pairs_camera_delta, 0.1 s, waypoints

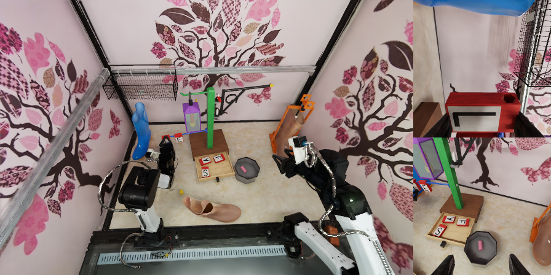R 295 67 657, -39 -40 83, 91 -32 27, 54. L -220 22 924, -20 -75 63, -3 -64 -77, 65. Camera 911, 0 -64 -77

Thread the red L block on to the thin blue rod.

R: position x=+0 y=+0 z=+0 grip=-1 | L: position x=+7 y=-1 z=+1 rotation rx=+0.0 ry=+0.6 rz=-1.0 grip=-41
